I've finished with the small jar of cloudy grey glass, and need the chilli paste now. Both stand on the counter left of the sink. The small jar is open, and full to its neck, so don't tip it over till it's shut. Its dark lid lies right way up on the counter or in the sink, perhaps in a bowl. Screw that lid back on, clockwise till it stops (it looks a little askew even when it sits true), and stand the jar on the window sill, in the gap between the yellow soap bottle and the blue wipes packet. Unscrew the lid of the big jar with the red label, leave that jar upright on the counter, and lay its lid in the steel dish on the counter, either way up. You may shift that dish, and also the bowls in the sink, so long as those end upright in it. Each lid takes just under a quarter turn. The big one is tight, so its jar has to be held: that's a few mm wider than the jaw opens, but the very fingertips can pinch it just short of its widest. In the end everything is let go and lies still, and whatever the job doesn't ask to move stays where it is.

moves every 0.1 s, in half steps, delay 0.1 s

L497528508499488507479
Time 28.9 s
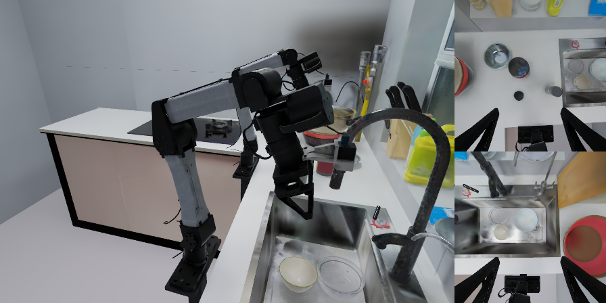C524 R542574364543590488472500404094 L594571531544588483468498405095

L494558517499476513479
L492556518499476513489
L491556521499470513500
L493554525497464510500
L492546523499470507500
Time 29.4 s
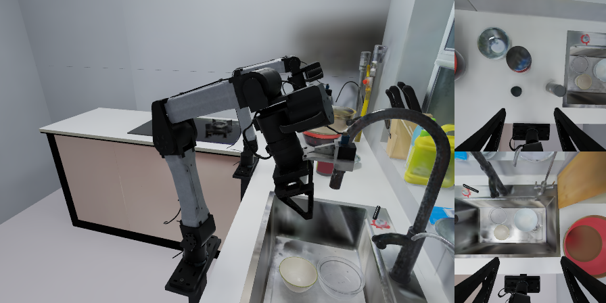C524 R542574364543590488472500404094 L592584532536593487480494402074

L492552527500466511500
L494554528500462511500
L493546526499468509500
L492554527498466512500
L494560528498462512500
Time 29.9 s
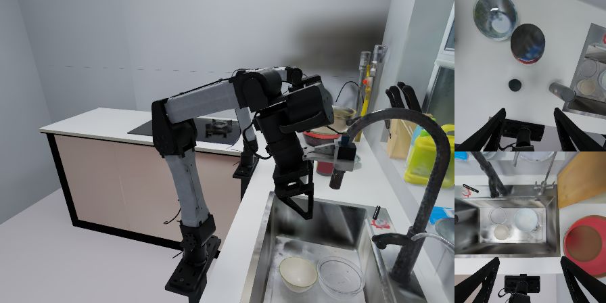C524 R542574364543590488472500404094 L591596536528596493498493400074

L493552525500468511500
L492558527501466513500
L494564528500462515500
L493558526500468515500
L492566527500466517500
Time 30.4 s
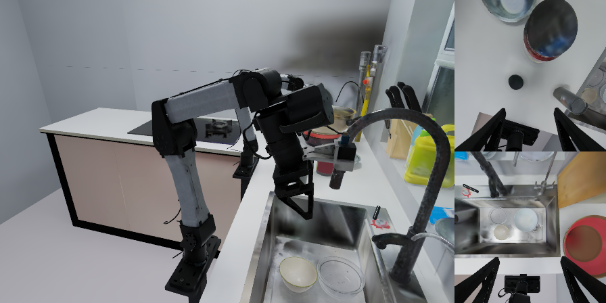C524 R542574364543590488472500404094 L589609540519598496519493402074

L492568527500464517500
L490558523502468514500
L491560525500468517500
L493556525502468514500
L489558526500468517500
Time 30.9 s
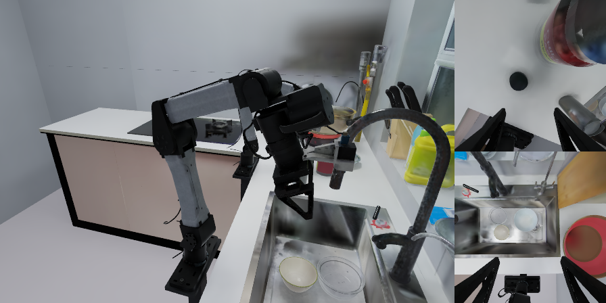C524 R542574364543590488472500404094 L588619543512599498534494406074

L488544518502476514500
L489534515502480510500
L489530515502482510500
L485532517503482512500
L485532517501484513500
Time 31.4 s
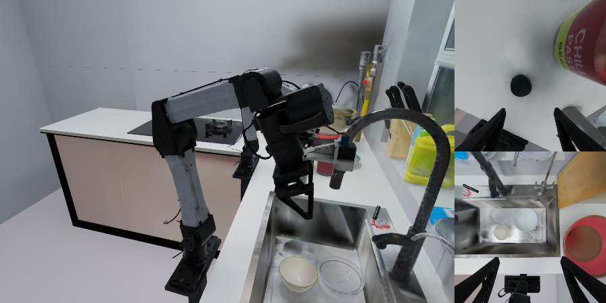C524 R542574364543590488472500404094 L589626546508600499546495411074

L484528513503486512500
L484524513503486512500
L483524511503488512500
L482524514501488513500
L481520512501488513500
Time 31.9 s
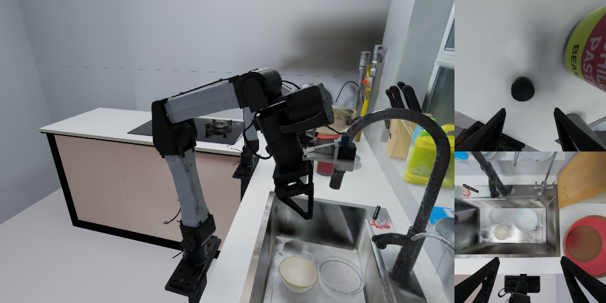C524 R542574364543590488472500404094 L589631547504600499552497415074

L482514509502492510500
L483510507501494508500
L483508505501496508500
L481506506501496508500
L481506506502496510500
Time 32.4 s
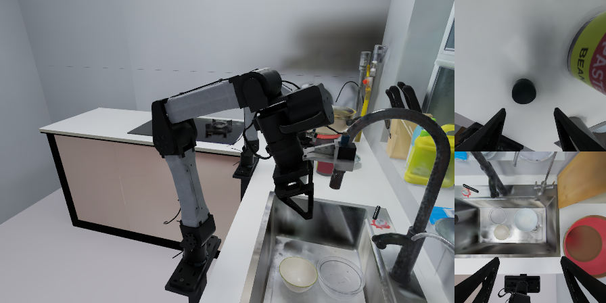C524 R542574364543590488472500404094 L589632548504600499554497416074

L483506505501496508500
L484504504501498508500
L488502503500498506500
L492500501
hold
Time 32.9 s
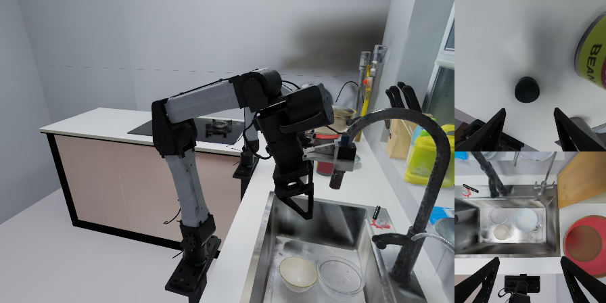C524 R542574364543590488472500404094 L586633548500600499556500417074

hold
hold
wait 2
L501522502
L500546504
L500562504
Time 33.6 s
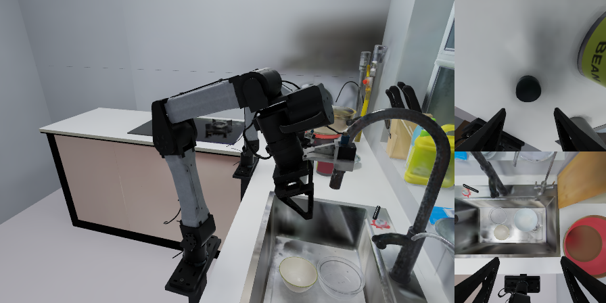C524 R542574364543590488472500404094 L585635549498600499556500417074

L506562504
L516544502501502491500
L520534502502502488500
L520518502503502490500
L516510502501502493500
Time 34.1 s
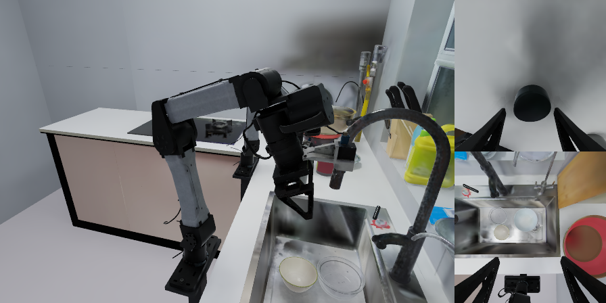C524 R542574364543590488472500404094 L584645549497600500556501417074

L513504501500502494500
L511502500
L508502499
L506502500
L504502498501502497460
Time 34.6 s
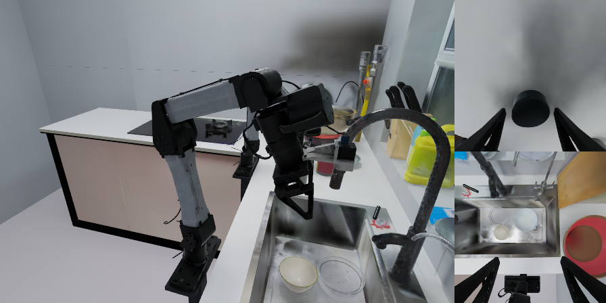C524 R542574364543590488472500404094 L585645549499600500557500418074

L502502499499502498460
L499502498500502500460
L499500498500502500460
L499500498500502500460
L498462496
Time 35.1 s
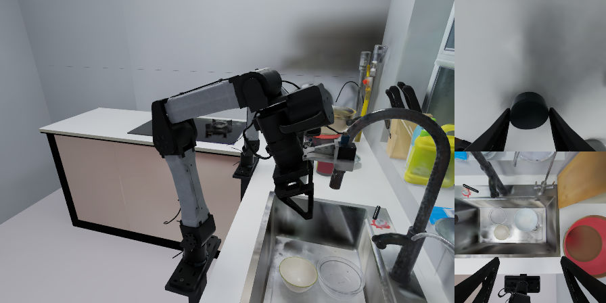C524 R542574364543590488472500404094 L586645549500600500556500417059

L495422493
L475396465500512500490
L455386438500520496490
L431414420500526500490
L422442424500522506490
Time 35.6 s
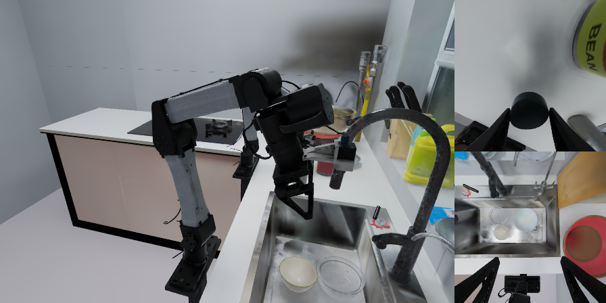C524 R542574364543590488472500404094 L582631541504600500546498411059

L425464433501516508490
L440478453501508508490
L441480455500508506490
L443478450502508504490
L436476438502514504490
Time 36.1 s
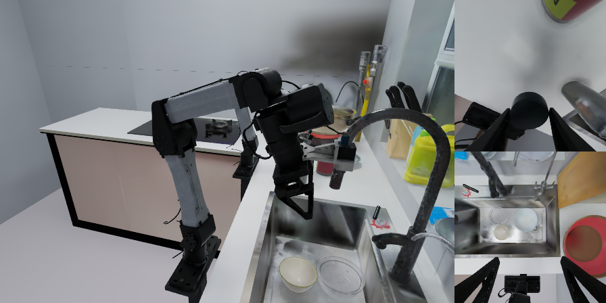C524 R542574364543590488472500404094 L572626529501600500533499406059

L448480452501508502490
L450484456502506504490
L449484449501506502490
L443484435501512502490
L456484451
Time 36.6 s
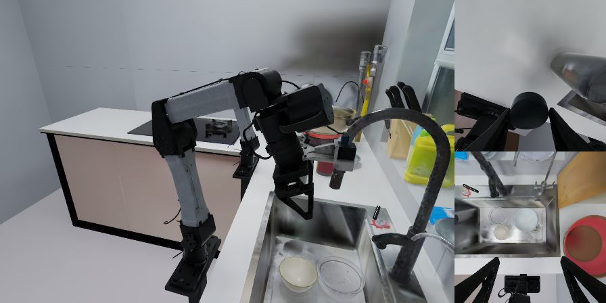C524 R542574364543590488472500404094 L562624517499600500520500402059

L461484451499502498490
L461484442499504498490
L455486427497512499490
L470486441497506499490
L471492440497504499490
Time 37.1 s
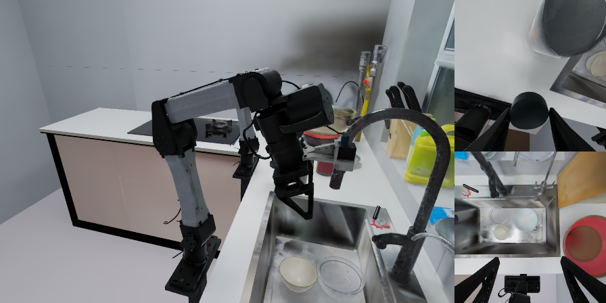C524 R542574364543590488472500404094 L552624504499600502505502400059

L470494430497506497490
L462496416497512497490
L472494431495508498490
L475496433494506496490
L471498428495508498490
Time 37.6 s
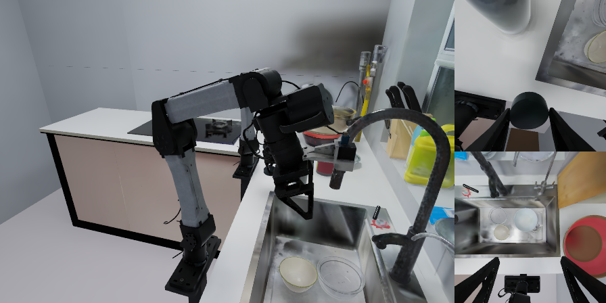C524 R542574364543590488472500404094 L545625493499600503495502400059

L463502416495514498490
L473500429495510498490
L473500429493508499490
L470500426493510499490
L463504414495516498490
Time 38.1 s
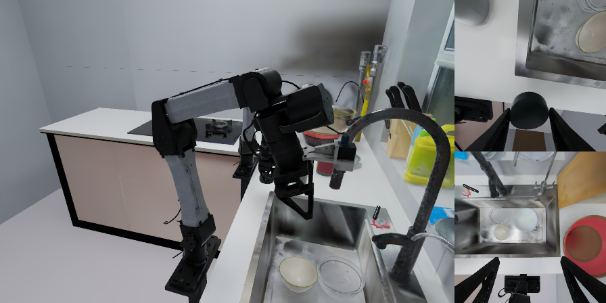C524 R542574364543590488472500404094 L539627481499600503485502401059

L469504429496512500490
L470504430496512500490
L468504427496512500490
L459506415496516500490
L466504432496514500490
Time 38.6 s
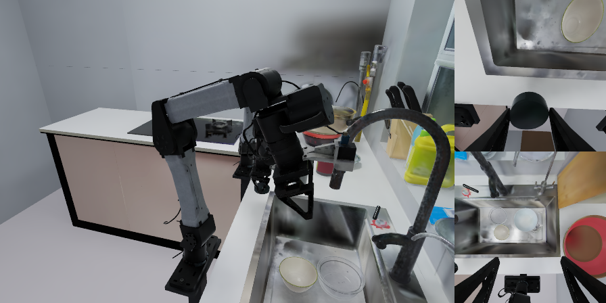C524 R542574364543590488472500404094 L531631466500600502472502404059

L467510436496514500490
L467514436497514499490
L464520428497516499490
L470514443497514499490
L481520464497510499490
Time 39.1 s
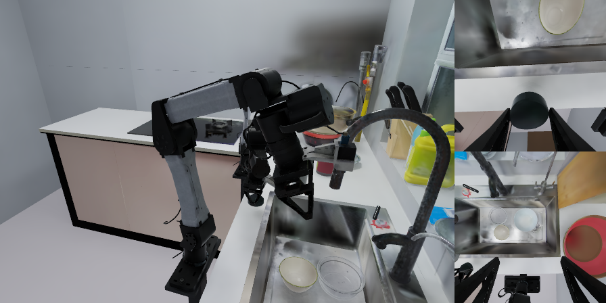C524 R542574364543590488472500404094 L525635455500600502464501407059

L490522476497506499490
L492528480498506501490
L490530480
L490526485
L489516489
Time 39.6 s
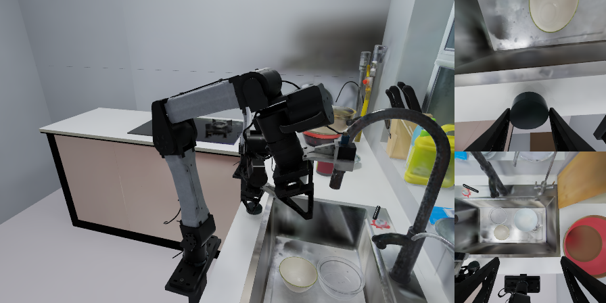C524 R542574364543590488472500404094 L524641451500600501461501408059

L491516493
L492518497
L494522500
L493526503
L493524503
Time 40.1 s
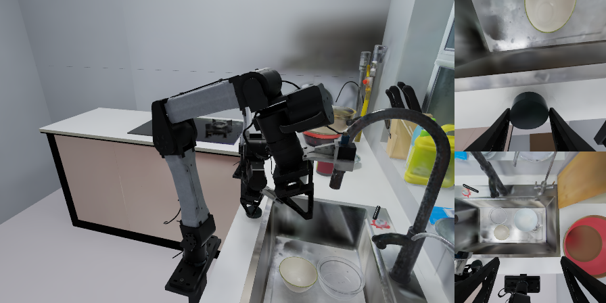C524 R542574364543590488472500404094 L524643450500600500461500408059

L493516503
L493510503
L493506503
L493506503
L493506503
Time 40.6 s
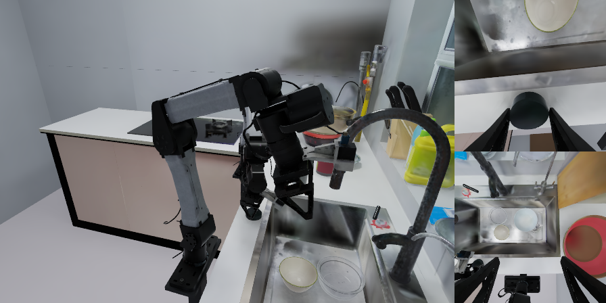C524 R542574364543590488472500404094 L524645449500600500461499408059

L493506503
L495504504
L495504504
L495504504
L497504503
L497504503
L497504503
L497504503
L497504503
L499504503
L499504503
L499504503
L499502503
L499502503
L499502503500502500516
L499502503500502500516
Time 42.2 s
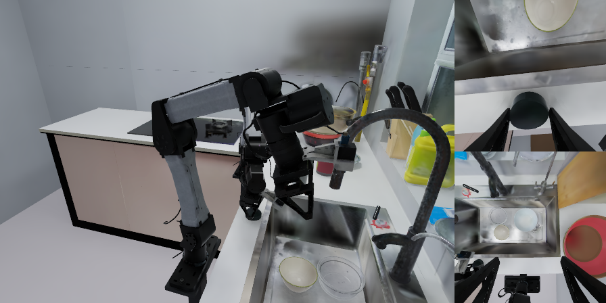C524 R542574364543590488472500404094 L524645450500600500460500408060

L499502503500500500514
L504494498
L506494498
L504494498
L504464498
L504434498
L504420498
L520406511491496484521
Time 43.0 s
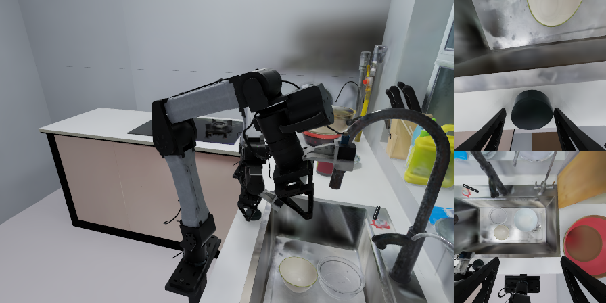C524 R542574364543590488472500404094 L523645451499600504459503409074

L537398526483494470521
L537414526483494470511
R495516524500496504479 L543436530485492467500
R490534549499490509479 L545458527486490467500
R483548570500488511489 L550468533487490462500
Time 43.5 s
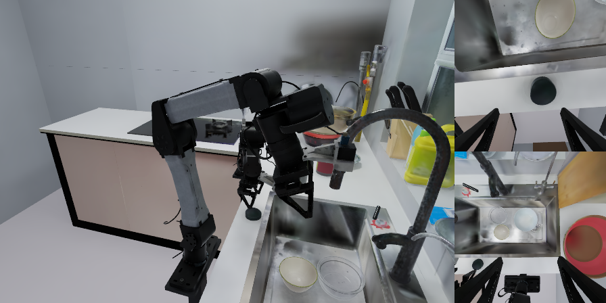C524 R541575366541590489473500404080 L526634457511599500460504408094

R486532551499492507500 L542464513483492468500
R487528547497496503500 L543456506478492468500
R489532548496496506500 L546456507475490465500
R485548564497492510500 L550456516476490462500
R488532546498496505500 L540458508478490468500
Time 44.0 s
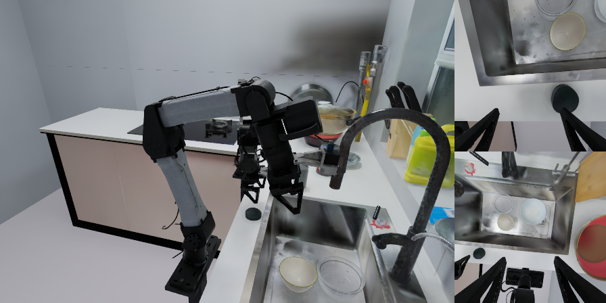C524 R538585381535594494486499401074 L532634467529596499463510407094

R489532541498498505500 L543456504476490469500
R489534548498498505500 L544458508475490465500
R487546564497494508500 L551458520475490460500
R488534546498498505500 L542458509476492469500
R489534541498500505500 L543458506476492467500
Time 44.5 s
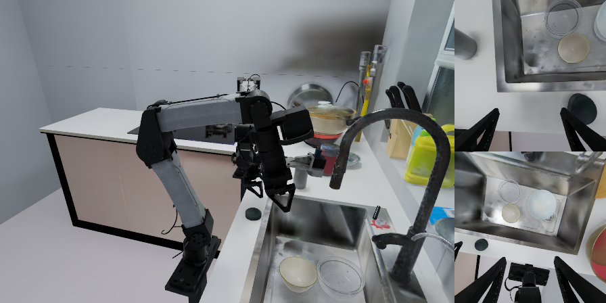C524 R535593394528596497495498400074 L538632473545589495467511406094

R490534545498500505500 L546458507475490465500
R486546562497494508500 L549460519475490460500
R488534546498498505500 L542458509476492469500
R489536543498500505500 L542458509476492467500
R491538547499500507500 L545458510475492465500
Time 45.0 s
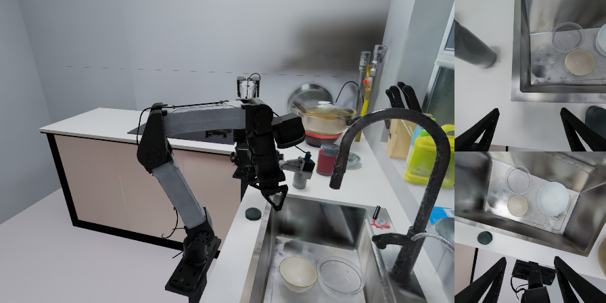C524 R533600404524597498501498400074 L543631479558581492471512405094

R486550562497494510500 L549462519475490460500
R490540545497498508500 L541462509476492467500
R492542544497500508500 L542460507473492466500
R492542549497500508500 L542460509472492464500
R486552562496494510500 L548460517473492459500
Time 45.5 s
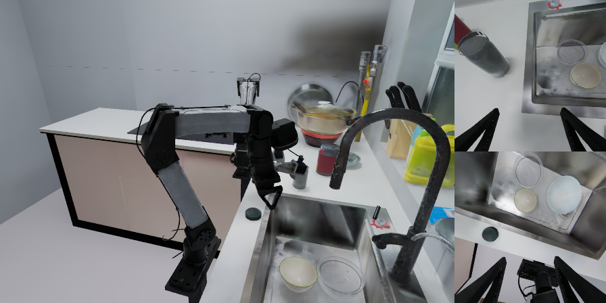C524 R530607416518598500509498400074 L550631485571570491476512404094

R490542545497498508500 L538460508476492467500
R490542545497498508500 L540460508473494466500
R491544551497498510500 L541460509472494464500
R483554565496492512500 L547462520473492459500
R487544548497496510500 L538460508476492467500
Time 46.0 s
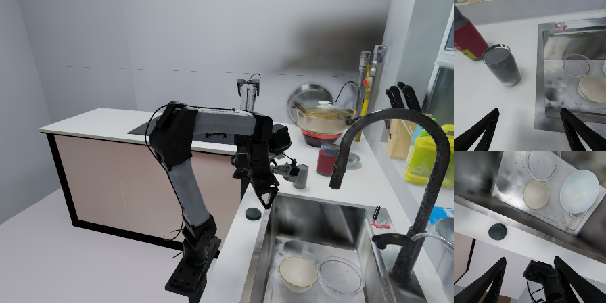C524 R528616427512599499517497402074 L556631492582556489479512403094

R485542549499496509500 L538460508473492466500
R485542554500496511500 L541460511472492464500
R481550564499492513500 L546464522473492461500
R484544550498494512500 L539462512476492467500
R488534544501496508500 L534462504476494469500
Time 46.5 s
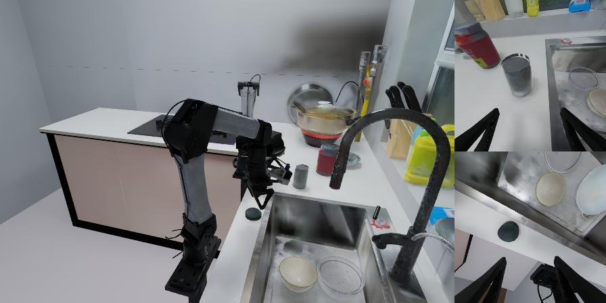C524 R525625438505600498524497403074 L562631499590542489483509402094

R490526539502498506500 L532460498477494470500
R489526537500496506500 L529464503480494472500
R489524532499498507500 L526464500481496473500
R492518527499498507500 L523464497481496475500
R495512524 L519464494483496479500
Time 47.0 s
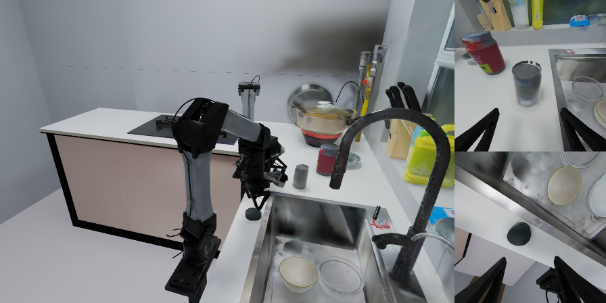C524 R524630444501600499528498404074 L565631502594531487485507401094

R496508523 L517462493482494482500
R496506521501498502500 L517464493482494482500
R496508521 L516466498484494483500
R496508521500498504500 L517468500486492482500
R496506517 L514466497485494484500
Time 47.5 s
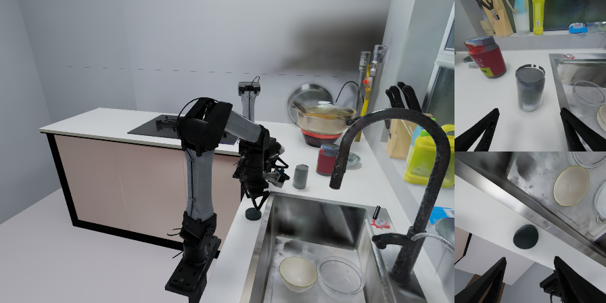C524 R523632448500600500529500404074 L567630503596526487485507401094

R496502510 L510466494484494487500
R496498506 L509468494487494488500
R495498504 L508468493487492488500
R495498504 L509468494487492490500
R497498503 L509470494487492490500
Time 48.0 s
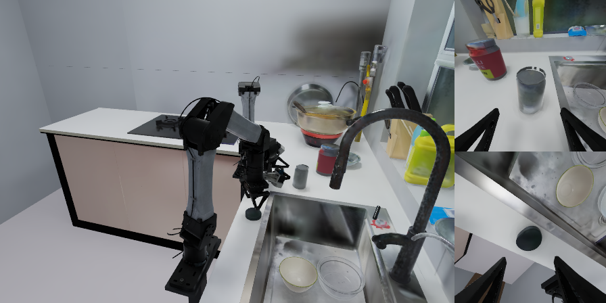C524 R524632449500600501530501404074 L568629503596523487485506401094

R496498502 L506474493488494492500
R497500497 L503478492490496496500
R494502496 L501486493492498497500
R497502497 L501494497
hold
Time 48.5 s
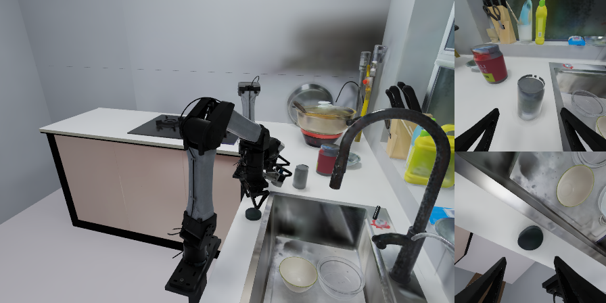C524 R523632450499600500529500404074 L568626502597519488488500401094

hold
L501504502
L501504502
L501504502
L499506503
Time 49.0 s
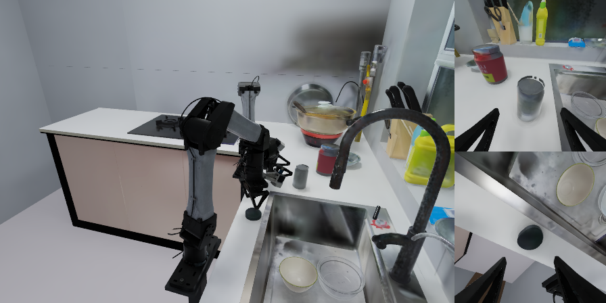C524 R523632450499600500529500404074 L569625502598519488488499401094

L499506503
L499506503
L499504503
L499504503
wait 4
R504524498500496500500 L509516496500494496500
R508548499500492500500 L519532492499486487500
R507566497500492500500 L531538492498478484500
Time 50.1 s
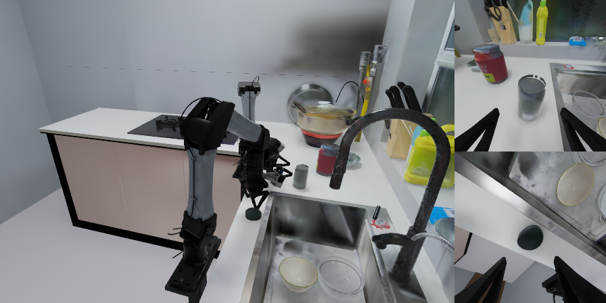C524 R523633450499600500530500404074 L569627502598519490489502401094

R502572495498492501500 L540530486489472479500
R502558495500494500500 L542506481478470477500
R504544498 L540496477476472477500
R504530498 L537488479476474479500
R502520495 L534490488482476483500
